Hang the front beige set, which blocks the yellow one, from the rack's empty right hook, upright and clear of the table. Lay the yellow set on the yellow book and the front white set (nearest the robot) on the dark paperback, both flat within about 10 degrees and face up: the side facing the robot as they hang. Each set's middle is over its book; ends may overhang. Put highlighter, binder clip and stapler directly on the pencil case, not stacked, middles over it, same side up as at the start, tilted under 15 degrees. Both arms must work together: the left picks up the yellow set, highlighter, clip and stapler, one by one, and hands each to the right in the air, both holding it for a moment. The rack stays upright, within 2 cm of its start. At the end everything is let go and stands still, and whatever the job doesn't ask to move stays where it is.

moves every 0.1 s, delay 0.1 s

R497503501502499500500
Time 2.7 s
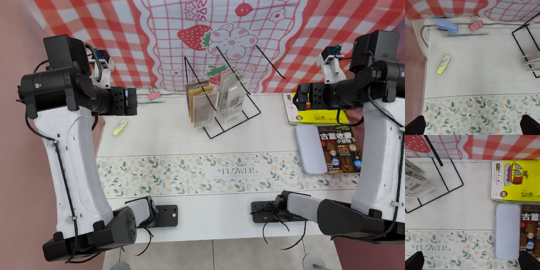C567 R575625332496590544600502504095 L440623327501589545600498501095

R493507502504498501500
R485515505510495502500
R477517508516492503500
R470518512522490504500
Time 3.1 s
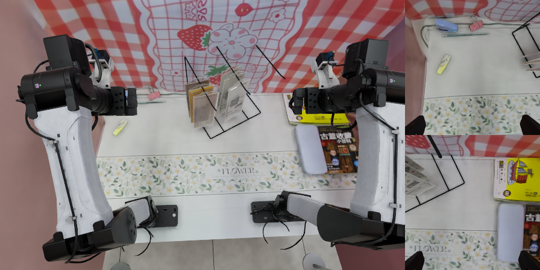C567 R573631331495589544600502507095 L440623327501589545600498501095

R468516518526489505500
R476505520523492505500
R475503523524492505500
R473504525526491505500
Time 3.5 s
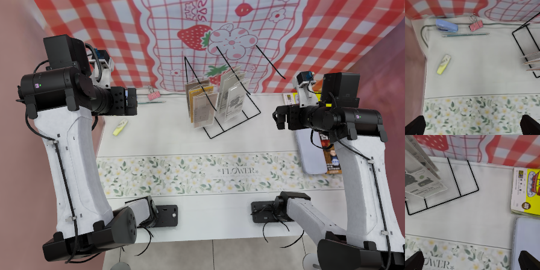C567 R565642332487581557599504517095 L440623327501589545600498501095

R474506519522491505500
R474505519523491505500
R472502523526491506500
R474501519523492505500
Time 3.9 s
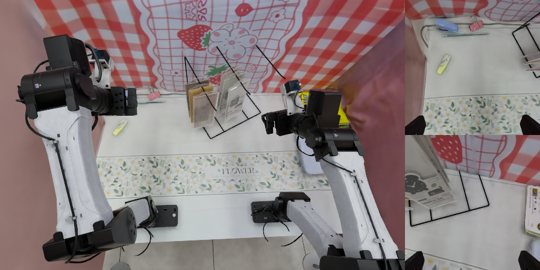C567 R556651335478569569596504527095 L440623327501589545600498501095

R473502519524491506500
R471499522527490506500
R476496518523492506500
R475495517523492506500
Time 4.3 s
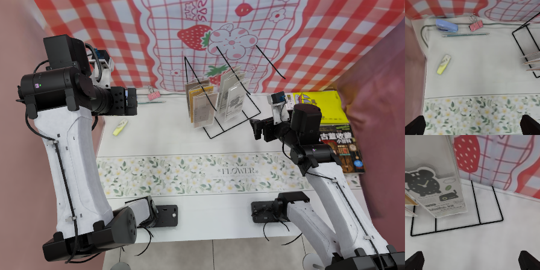C567 R550660336470560574594503535095 L440623327501589545600498501095

R474491519526492506500
R471500517525490506500
R472503516524490506500
R474493520524492507500
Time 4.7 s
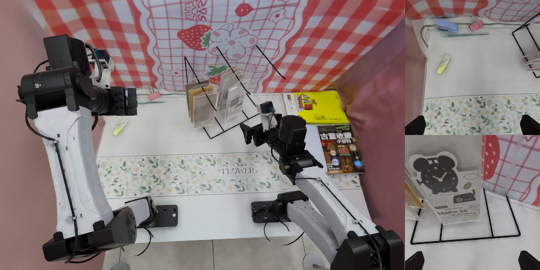C567 R543668338462549579590501543095 L440623327501589545600498501095

R475484522525493507500
R481474519522495506500
R485471519519497505500
R487471519516498505500
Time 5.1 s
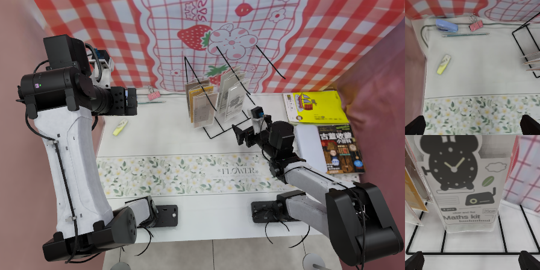C567 R537673342456538581587498548095 L440623327501589545600498501095

R488480517511498504500
R491484516509499503500
R492480517509500503500
R493479515509500503500
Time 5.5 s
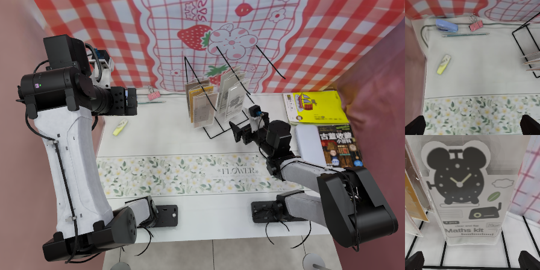C567 R534673345454534582587497550095 L440623327501589545600498501095

R493481514507500503500
R494484514507500503500
R493486515506500502500
R494486513505501502500
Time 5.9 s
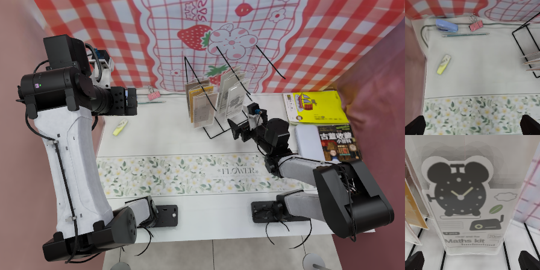C567 R533672347453531582586497551095 L440623327501589545600498501095

R495484510506501502500
R497483509506501502500
R498485508505501502500
R498486507505501502500
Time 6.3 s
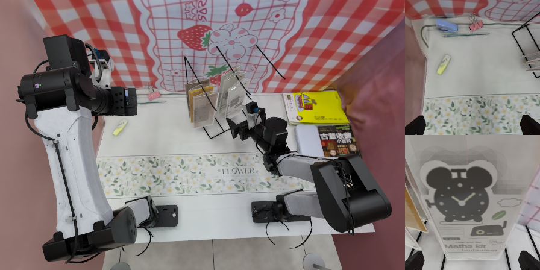C567 R532672348453531582586496551095 L440623327501589545600498501095

R498487507505501502500
R498487507505501502500
R498487507504501502500
R498488507504501502500
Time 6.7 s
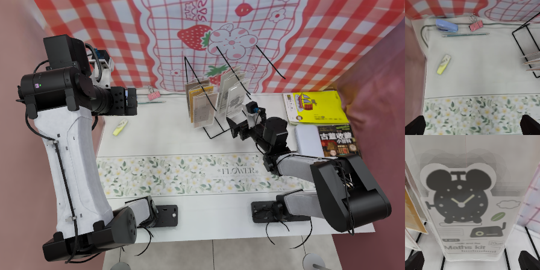C567 R532671348453530583586496551095 L440623327501589545600498501095

R498488506504501502500
R498488507504501502500
R498488506504501502500
R498488506504500502500
R498488506504500502500
R498488506504500502500
R499488507504501502500
R499488507504501502500
R499489506504501501500
R499490505503500501500
R499491505503500501500
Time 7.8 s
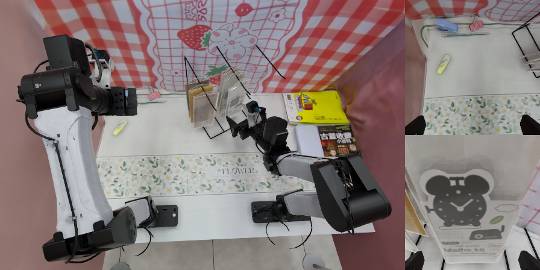C567 R532671349453529583586496550095 L440623327501589545600498501095

R498491505503500501500
R499491505503500501500
R499492505503501501500
R499492505503501501500
R499492505503501501500
R499492504
R499492505
R499493504
R499493504
R499494503
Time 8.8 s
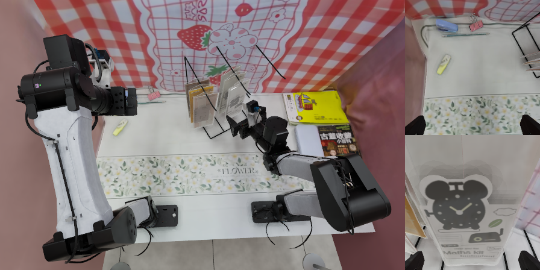C567 R532670349453528584586496550095 L440623327501589545600498501095

R499494503
R499494503
R499494503
R499494503
R499494503
R499495503
R499496502
R499498501
hold
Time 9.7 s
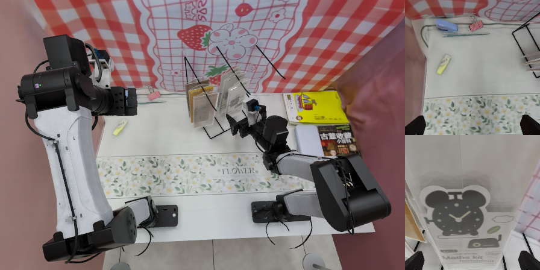C567 R531669350453526584587496550095 L440623327501589545600498501095

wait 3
R499501503
R497502505500499500500
R496503508
R495503508
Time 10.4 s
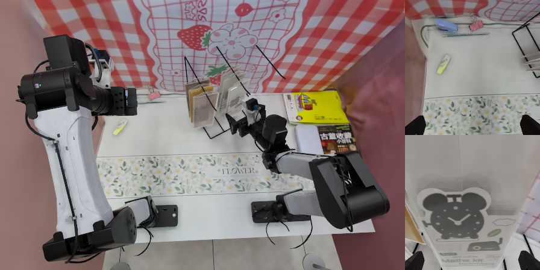C567 R531669351453527584587496550095 L440623327501589545600498501095

R494502507500498500500
R494502507
R496501505
R496501505
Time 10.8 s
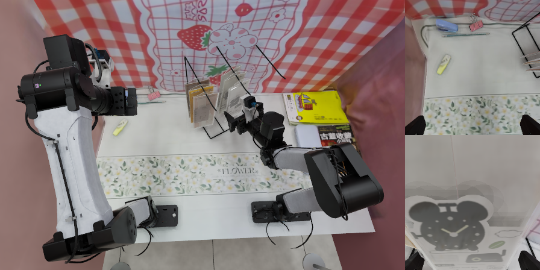C567 R530670354453527584586496550095 L440623327501589545600498501095

R495502505500498499500
R496502504
R497502501
R499502499
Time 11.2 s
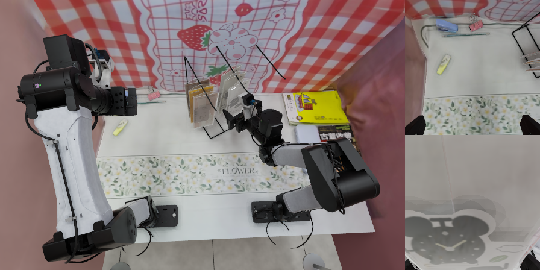C567 R529670356452527584586496550095 L440623327501589545600498501095

R499502498
R499502498
R499502498
R499502498
R499502498
R499502498
R499502499
R499502499
R499502499
R499502499
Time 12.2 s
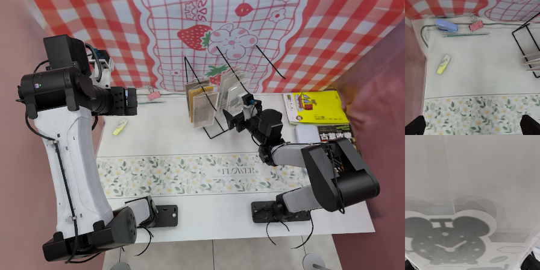C567 R529670356452527584586495551095 L440623327501589545600498501095

R499502499
R499502499500499500495
R499501499500499500495
R500501499500499500494
R500500499500500500494
R500500499500500500494
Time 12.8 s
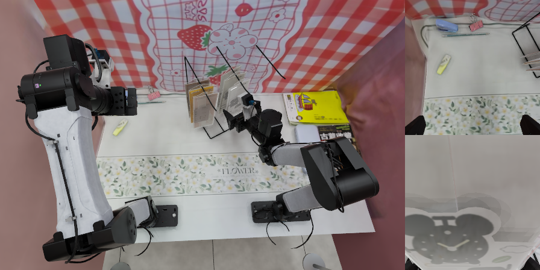C567 R528670356452527583586495551088 L440623327501589545600498501095

R501500499500500500494
R501500499500500500494
R501500499500500501494
R501500499500500501495
